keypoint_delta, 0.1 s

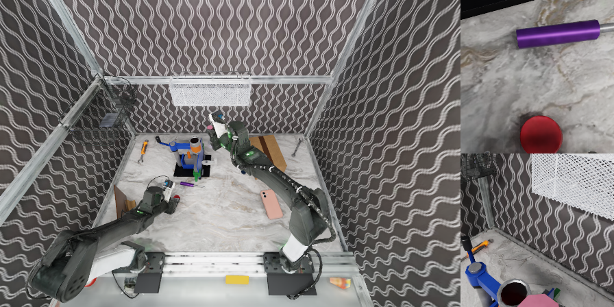R -78 533 541, -64 19 75, 76 0 65, 22. L -276 843 375, 22 72 66, 95 0 -31, 55. Camera 883, 0 79 62, 100 -1 0

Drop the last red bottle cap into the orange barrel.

R500500500508500507492500493 L502510508506498500498499503
